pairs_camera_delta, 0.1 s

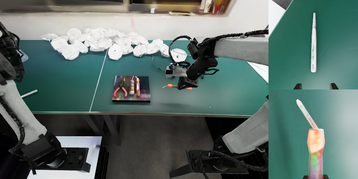R 227 -15 601, -26 54 80, 20 -78 59, 15. L -578 -55 605, -27 74 61, -57 -63 52, 32. Camera 547, -1 -63 -78

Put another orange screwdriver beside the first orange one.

R: position x=-62 y=-14 z=-4 rotation rx=-2.7 ry=+16.4 rz=+19.7 grip=-15 | L: position x=+0 y=+0 z=+0 rotation rx=-0.1 ry=+0.0 rz=+0.0 grip=-1
